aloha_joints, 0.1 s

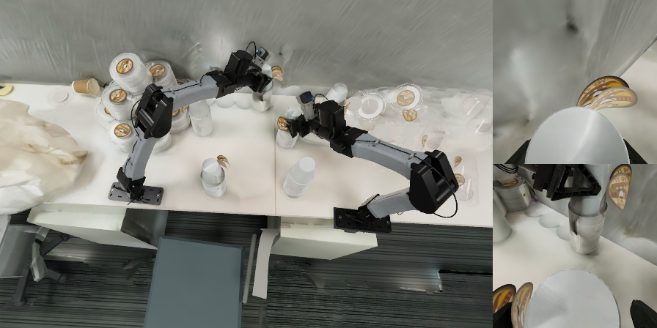R joints 44 82 48 5 0 0, 314 -131 188, 64 61 -46, 69 -73 0, 92. L joints -42 129 109 -7 0 0, 489 -3 190, 67 -59 -46, -66 -75 0, 67. Camera -272 -4 984, 42 3 -91, 11 -99 2
[-0.726, 2.255, 1.906, -0.126, -0.005, -0.005, 0.73, 0.759, 1.424, 0.845, 0.094, 0.001, 0.006, 1.00]

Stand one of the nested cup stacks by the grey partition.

[-0.722, 2.272, 1.908, -0.117, -0.002, -0.003, 0.44, 0.758, 1.437, 0.843, 0.103, -0.008, 0.001, 1.00]
